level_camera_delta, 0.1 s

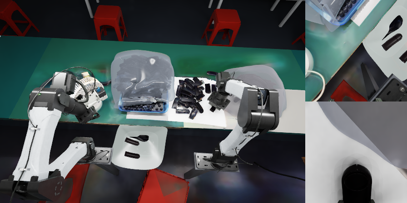R 374 823 441, 12 99 7, 75 -4 -66, 24. L -236 631 304, 32 91 25, 62 0 -79, 41. Camera 842, 2 87 50, 100 -2 0

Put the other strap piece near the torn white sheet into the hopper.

R499434516507489499495 L500500500500500500501
